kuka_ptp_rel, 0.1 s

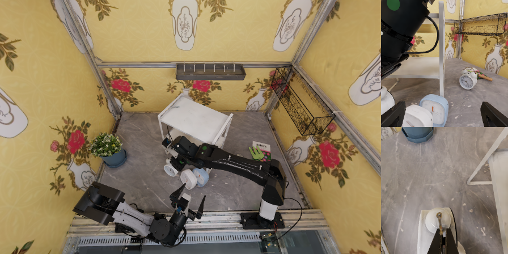R joints 62 105 94 -39 2 6, 242 131 194, 34 54 -77, 83 -56 -3, 3. L joints -110 74 13 74 -77 13, 79 36 213, 85 -53 6, -53 -85 0, 92. Camera -130 61 894, 64 -2 -77, -2 -100 1

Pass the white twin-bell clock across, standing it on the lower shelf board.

R: PTP_REL {A1 0.08, A2 -2.03, A3 -0.97, A4 -0.78, A5 -0.01, A6 -0.22}
R: GRIP(0.2)
